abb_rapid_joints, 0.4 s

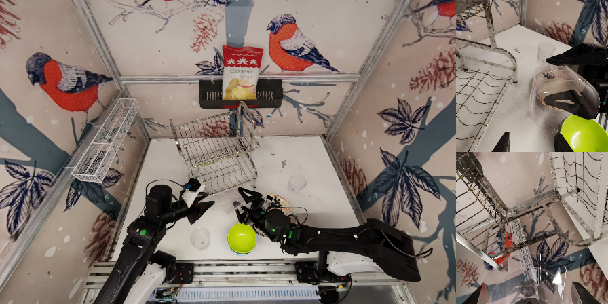R joints 68 75 28 43 27 114, 221 22 224, 76 64 -8, -30 24 -92, 70. L joints -19 36 40 -29 37 10, 194 135 265, 50 -79 -36, -82 -56 10, 37. Camera -111 62 898, 64 0 -77, -1 -100 -1
T_ROB_R: MoveAbsJ [67.8,75.2,28.1,42.5,27.4,113.5], vmax, fine, tool0;
T_ROB_R: g_MoveTo 70.0;
T_ROB_L: MoveAbsJ [-19.0,36.2,39.7,-28.9,36.5,9.9], vmax, fine, tool0;
T_ROB_L: g_MoveTo 37.2;

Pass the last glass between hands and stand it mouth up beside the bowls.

T_ROB_R: MoveAbsJ [67.8,75.2,28.0,42.5,27.7,113.5], vmax, fine, tool0;
T_ROB_R: g_MoveTo 28.9;
T_ROB_L: MoveAbsJ [-24.3,39.6,38.2,-23.0,31.8,7.2], vmax, fine, tool0;
T_ROB_L: g_MoveTo 37.5;
